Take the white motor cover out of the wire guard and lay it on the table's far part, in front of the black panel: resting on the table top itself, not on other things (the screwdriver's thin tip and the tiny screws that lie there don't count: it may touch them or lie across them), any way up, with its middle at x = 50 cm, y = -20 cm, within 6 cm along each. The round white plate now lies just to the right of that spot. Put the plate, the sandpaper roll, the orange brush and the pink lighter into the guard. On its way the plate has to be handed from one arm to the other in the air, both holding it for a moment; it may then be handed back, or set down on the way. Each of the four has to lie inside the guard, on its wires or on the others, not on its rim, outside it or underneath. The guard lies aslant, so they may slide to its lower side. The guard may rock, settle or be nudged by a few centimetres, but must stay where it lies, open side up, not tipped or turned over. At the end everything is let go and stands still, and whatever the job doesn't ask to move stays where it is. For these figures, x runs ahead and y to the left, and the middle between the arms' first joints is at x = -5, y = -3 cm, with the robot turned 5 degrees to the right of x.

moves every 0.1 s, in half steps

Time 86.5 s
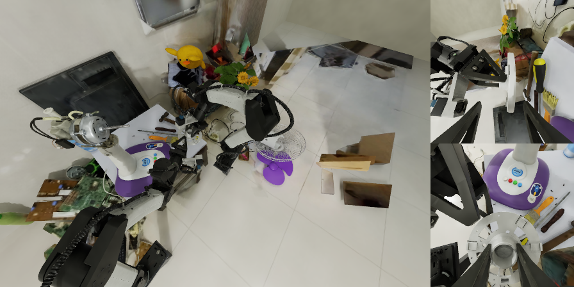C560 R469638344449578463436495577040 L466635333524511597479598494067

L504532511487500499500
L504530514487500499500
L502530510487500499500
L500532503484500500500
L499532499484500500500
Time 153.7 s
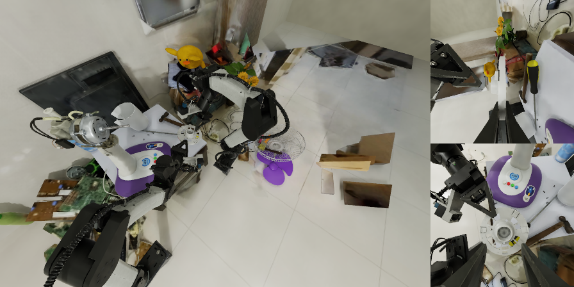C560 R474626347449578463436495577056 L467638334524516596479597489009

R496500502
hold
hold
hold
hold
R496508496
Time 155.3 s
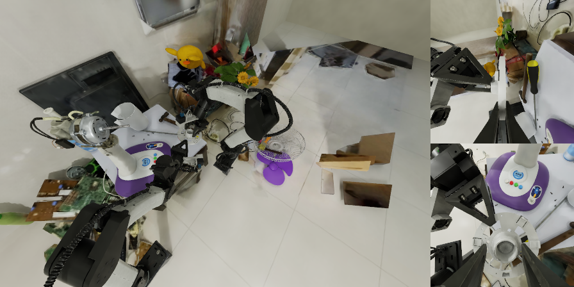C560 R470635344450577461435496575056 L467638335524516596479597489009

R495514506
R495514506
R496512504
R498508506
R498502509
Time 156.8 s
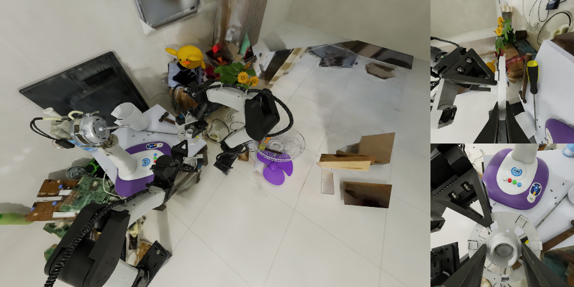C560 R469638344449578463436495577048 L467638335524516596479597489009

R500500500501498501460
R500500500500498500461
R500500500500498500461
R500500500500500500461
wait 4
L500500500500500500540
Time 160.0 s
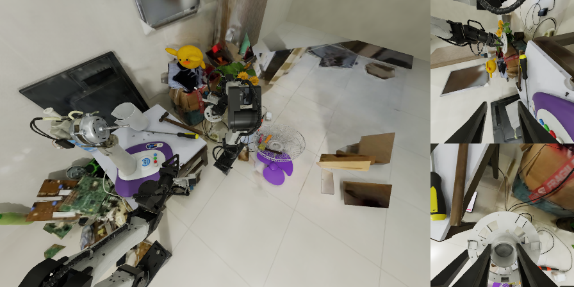C560 R502654395456587524538493592039 L461634311525517596479597489049

R639562590503572487490
R646562576503572487490
R653562563503570487490
R656560550503568487490
R661558541503566487490
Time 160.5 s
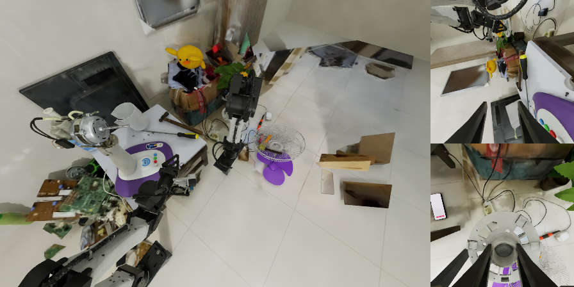C560 R531667405477590538575492566039 L461634311525516596479597489049

R664560532502564486490
R665560525501564487490
R666558521501560487490
R671552523502558486490
R679546527503556484490
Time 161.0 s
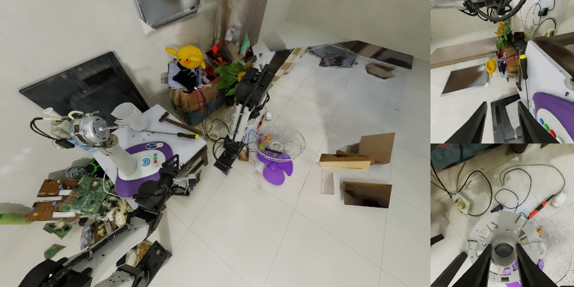C560 R560681405495593537594492533039 L461634311524516596479597489049

R681544524505554483490
R679546509503552484490
R675550495499552486490
R673552479498550487490
R671552469498550487490
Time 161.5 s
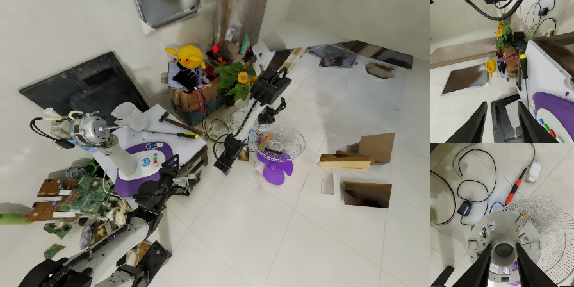C560 R588691403509593535599488505039 L461634311524516596479597489049

R666552454496548489490
R661552445496548489490
R649558440495544490490
R638564438495542490490
R613580445494534492490
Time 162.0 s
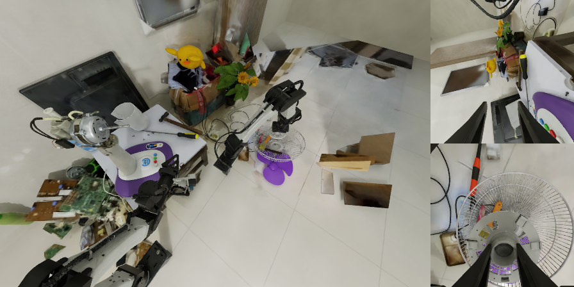C560 R618703391522594527596485475039 L461634311524516596479597489049

R595590450495530493490
R569602465495522493490
R552608474498516493490
R537606485499512492490
R532602494499510492490
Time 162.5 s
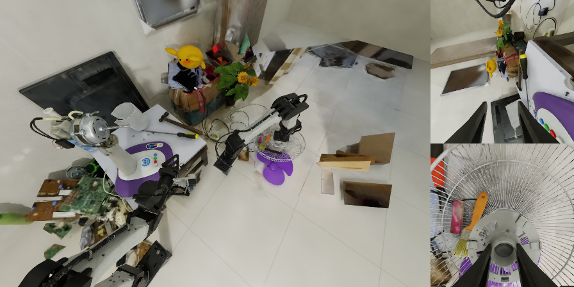C560 R625723385522595522593486467039 L461634311524516596479597489049

R531584498501508490490
R533568499502508489490
R531548498502506489490
R530538497501506490490
R527526497499506492490
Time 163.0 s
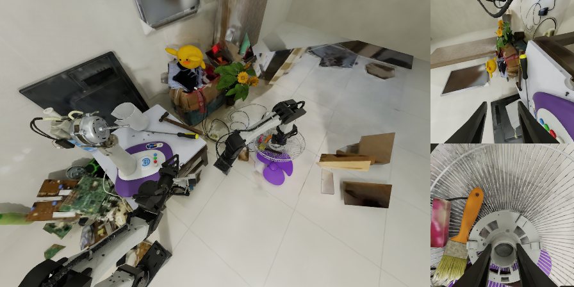C560 R626734385524594523593485467039 L461634311524516596479597489049

R524518494499506492490
R519514493498506493490
R518514492498506493490
R516516490500506494490
R515516492500506494490
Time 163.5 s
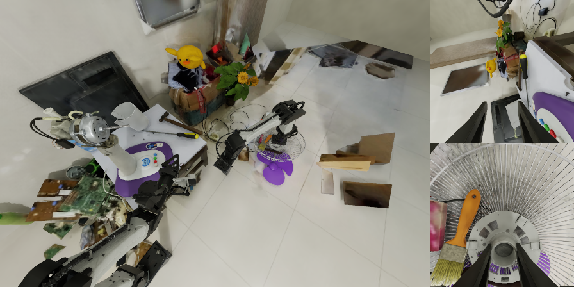C560 R628735385526594523593483467039 L461634311524516596479597489049

R512514492498506496490
R509508492500506497490
R508502497
R506498500
hold
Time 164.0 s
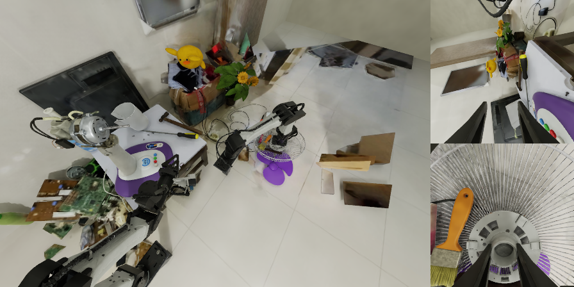C560 R629736384528593522591481464039 L461634311524516596479597489049

hold
hold
hold
R497502500499498501517
R497502500499498501517
R497502500499500501516
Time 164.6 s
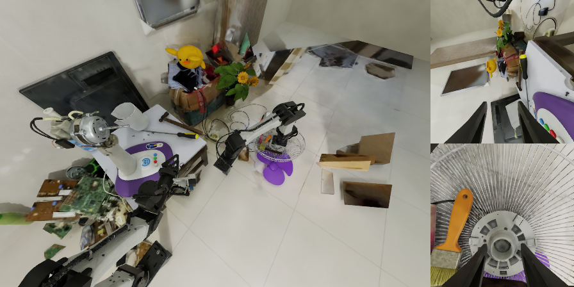C560 R630736384528593522591481464055 L461634311524516596479597489049

R496502499
R494502500
R496502499
R496486499
R494468500
R491442498
R490414496
R491372498
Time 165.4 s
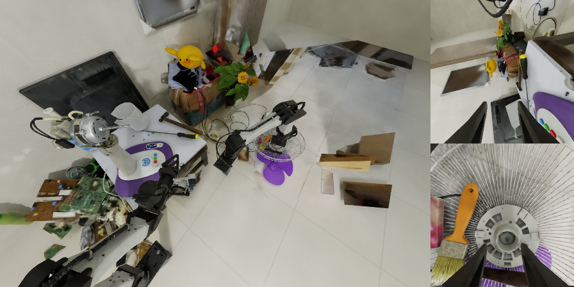C560 R626733383525595521592483464055 L461634311524516596479597489049

R503340503
R501334501502498494500
R493346499
R478372491
R467392487
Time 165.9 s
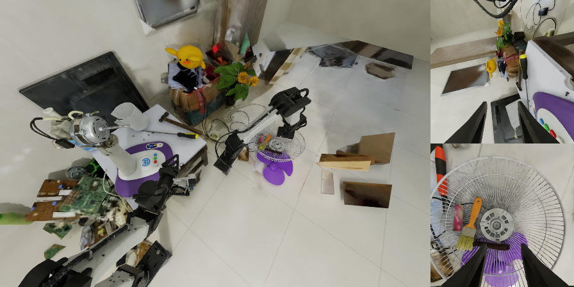C560 R628706384530593523591480464055 L461634311524516596479597489049

R469426486498498506500
R477452490
R481472494
R483478493
R486476495
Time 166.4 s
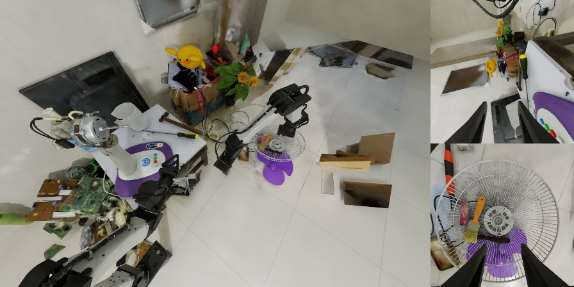C560 R626702383528594522591481464055 L461634311524516596479597489049

R488476495
R493476499
R501476501
R503486503
hold
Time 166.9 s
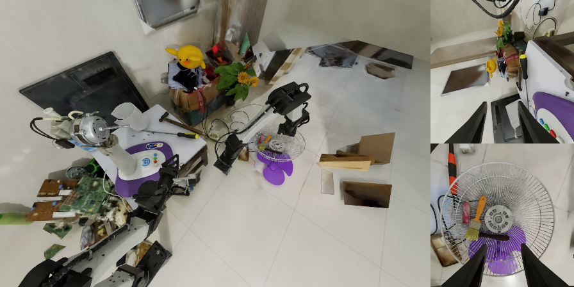C560 R626698382528593522591481464055 L461634311524516596479597489049

R496504499
R496504499
hold
hold
hold
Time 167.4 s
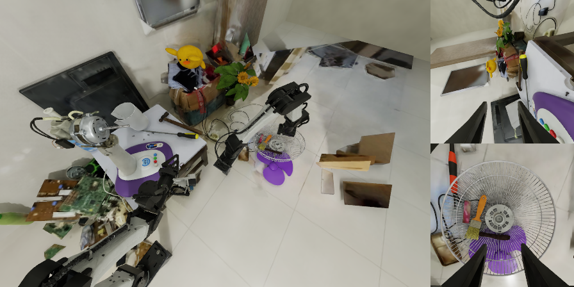C560 R625698382528594522592481464055 L461634311524516596479597489049

hold
hold
hold
hold
hold
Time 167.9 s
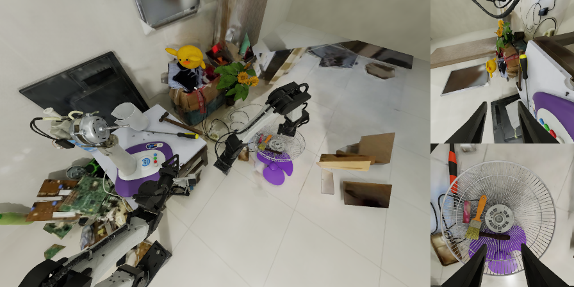C560 R625698382528594522592481464055 L461634311524516596479597489049

hold
hold
hold
hold
hold
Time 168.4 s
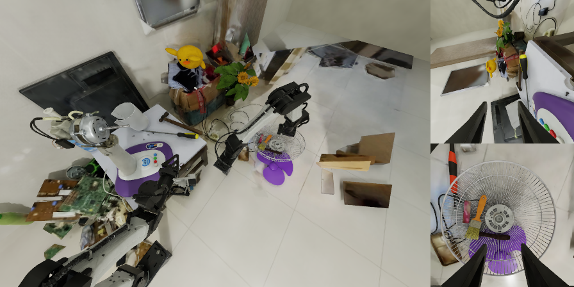C560 R625698382528594522592481464055 L461634311524516596479597489049

done
